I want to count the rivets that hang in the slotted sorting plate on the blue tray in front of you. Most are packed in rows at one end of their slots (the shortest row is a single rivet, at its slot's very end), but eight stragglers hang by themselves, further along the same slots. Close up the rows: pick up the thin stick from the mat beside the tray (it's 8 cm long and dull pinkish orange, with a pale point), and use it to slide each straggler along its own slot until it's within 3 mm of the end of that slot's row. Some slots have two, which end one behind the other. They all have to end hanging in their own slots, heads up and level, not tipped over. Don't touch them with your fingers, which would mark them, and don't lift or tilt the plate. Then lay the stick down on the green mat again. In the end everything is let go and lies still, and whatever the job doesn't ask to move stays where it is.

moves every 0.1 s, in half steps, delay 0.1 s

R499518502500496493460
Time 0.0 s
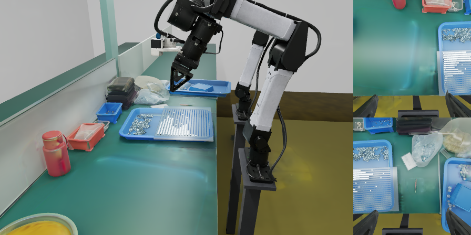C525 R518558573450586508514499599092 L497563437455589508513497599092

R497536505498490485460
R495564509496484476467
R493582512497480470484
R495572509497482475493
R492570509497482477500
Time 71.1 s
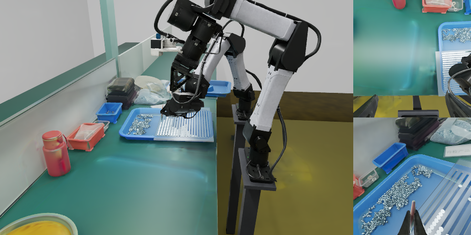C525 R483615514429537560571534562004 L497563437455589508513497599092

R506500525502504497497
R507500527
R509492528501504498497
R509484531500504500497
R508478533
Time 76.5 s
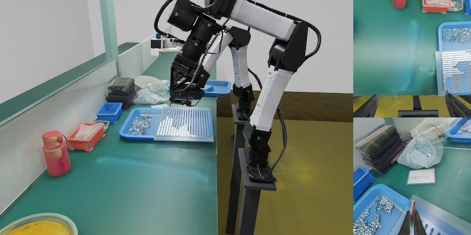C525 R492612545445538574583530547004 L497563437455589508513497599092

R495506497
R495506497
R495506497
R495506497
R495506497
R495502497
R495498497
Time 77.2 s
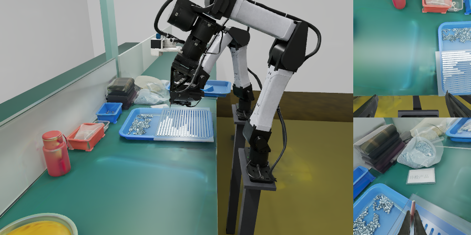C525 R492613545445538574583529547004 L497563437455589508513497599092

R497496498
hold
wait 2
R499504497501500498497
R498508496
R499512497502500497497
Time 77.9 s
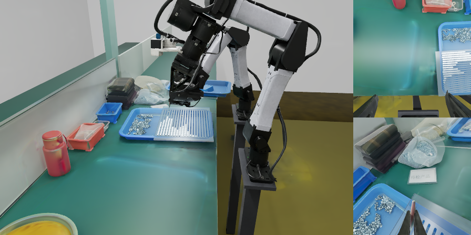C525 R491613544445538574583529547004 L497563437455589508513497599092

R501512498503500495497
R501508498
R503508499
R503508499
R503508499
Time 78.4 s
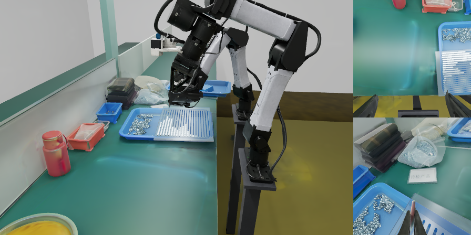C525 R491613544445538575584528547004 L497563437455589508513497599092

R503508499
R502508501
R502508501
R502508501
R502508501
R502508501
R503508499
R503508499
R502508501
R502508501
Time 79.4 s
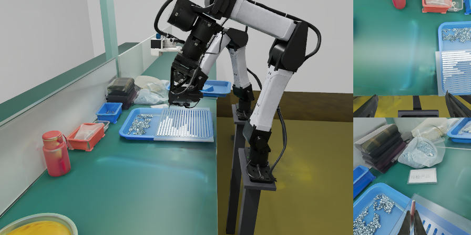C525 R491613544445537575584528547004 L497563437455589508513497599092

R502508501
R503504499
R504500500496500500497
R506496501
R506494501
R506492501
R506492501
R505492503
R506492501
R506492501
R506492501
R506492501
R504492500
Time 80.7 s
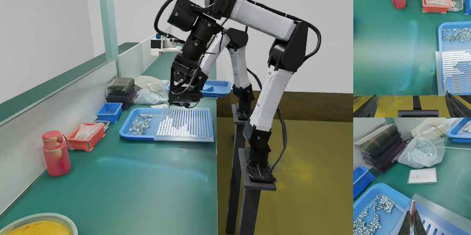C525 R491614544446538575584528547004 L497563437455589508513497599092

R503492502
R502488504
R501488503
R501488503
R499490502
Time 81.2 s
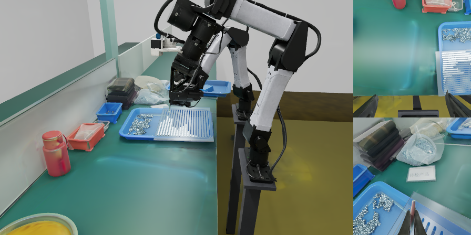C525 R492614544446540574584529546004 L497563437455589508513497599092

R499492502
R499492502
R499494502
R499494502
R499496502
hold
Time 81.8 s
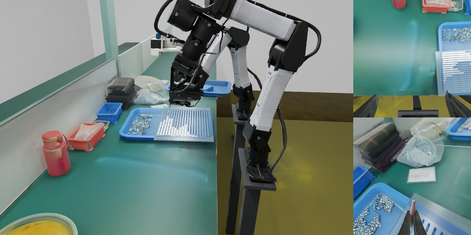C525 R492613545445539574584529546004 L497563437455589508513497599092

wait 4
R500504500
R500506500
R500510500
R501512498502500497497
R498512499
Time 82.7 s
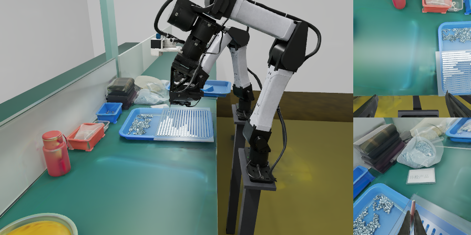C525 R492613545446538575584528547004 L497563437455589508513497599092

R498514499
R498514499
R498514499
R498514499
R498514499
R498512499
R498508499
R499508497
R499508497
R499508497
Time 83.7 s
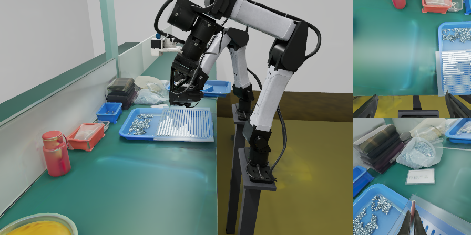C525 R492614545446537576584527547004 L497563437455589508513497599092

R499504497
R499504497
R499504497
R499504497
R499504497
R499502497
R499502497
R499502497
hold
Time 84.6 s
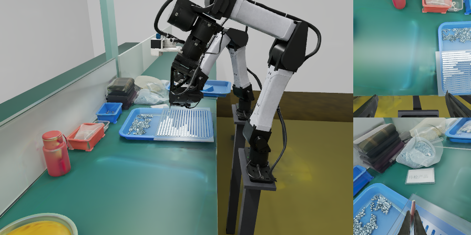C525 R492614545446538575584527547004 L497563437455589508513497599092

hold
hold
R498500496
R497500493
R495500490500498500497
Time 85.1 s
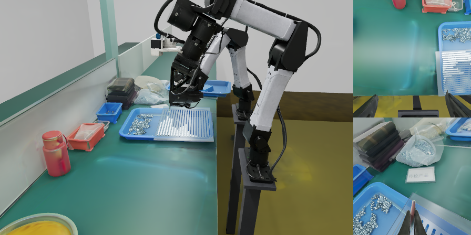C525 R492615545446540574584527546004 L497563437455589508513497599092

R496496488503496502497
R496494484502496504497
R497494477505494503497
R496494472505492503497
R496492472505492503497
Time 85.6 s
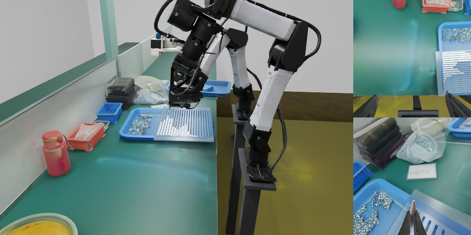C525 R492616543445541573584527548004 L497563437455589508513497599092

R496490472504492505497
R494490471504492505497
R494488471504492505497
R493488473506492506497
R493488473506494506497
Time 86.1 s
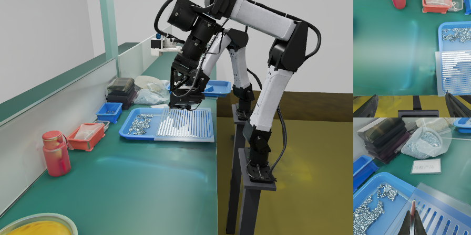C525 R491616538442541570582527551004 L497563437455589508513497599092

R493488473506494506497
R493486473506494506497
R493486473505494508497
R493486477505496508497
R494486480505496508497
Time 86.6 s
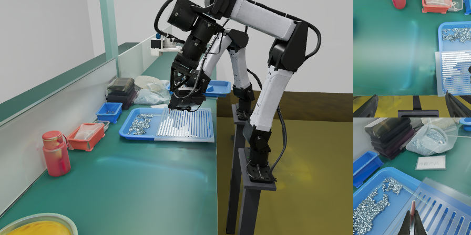C525 R491616534440541568580527554004 L497563437455589508513497599092

R494486480503496507497
R495486478503496507497
R493486477503494507497
R495486485505496508497
R495486490505498508497
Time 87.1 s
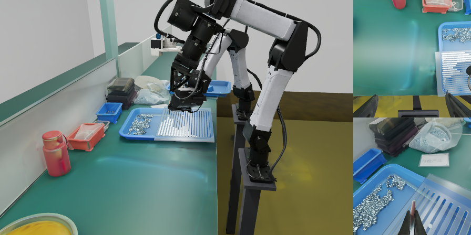C525 R491616531438542566578527556004 L497563437455589508513497599092

R495486492505498508497
R496486495505500508497
R496486495505500508497
R494486494505500508497
R496486495505500508497
R497486498506500506497
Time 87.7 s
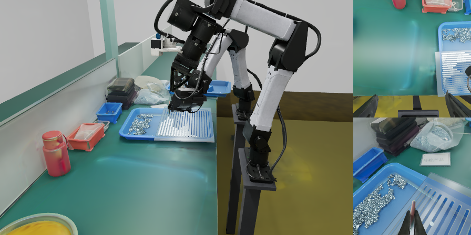C525 R491616530437541566577527557004 L497563437455589508513497599092

R496488502506502506497
R498490503504502505497
R498492503
R498494503
R498494503
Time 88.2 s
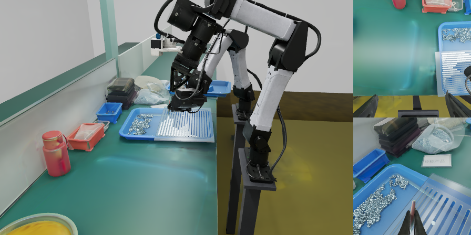C525 R491616530436540566577527558004 L497563437455589508513497599092

R498494503
R498494503
R498494503
R498496503
R499496502
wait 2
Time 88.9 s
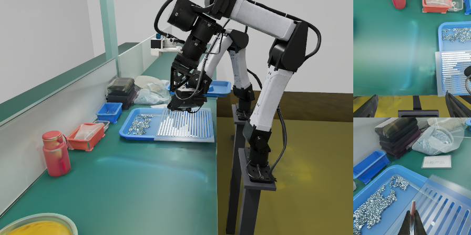C525 R490615530436538567577528558004 L497563437455589508513497599092

hold
R501500498
hold
hold
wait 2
R502502497
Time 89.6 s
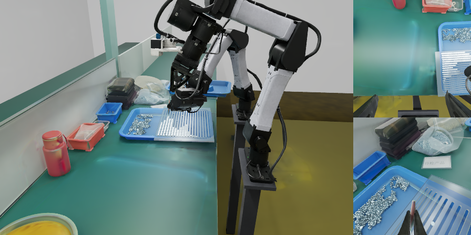C525 R490615530436538567577528557004 L497563437455589508513497599092

R501502494501498498497
R501502494
R501504494
R501504494
R501504494
R501504494
R500504496
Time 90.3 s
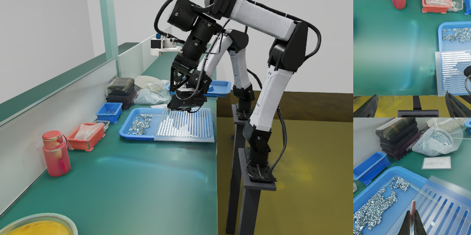C525 R490614530436537567577528557004 L497563437455589508513497599092

R502504497
R502506497
R502506497
R501506498
R502506501
R502506501
R502506501
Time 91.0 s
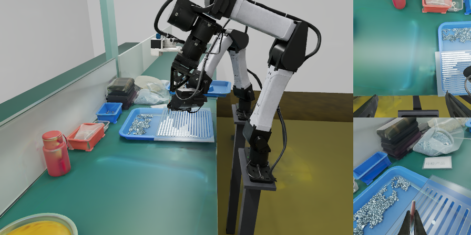C525 R490614529436537567576528558004 L497563437455589508513497599092

R502506501
R501506505
R502506513499502497497
R502504515
R503504518
R504502521497504498497
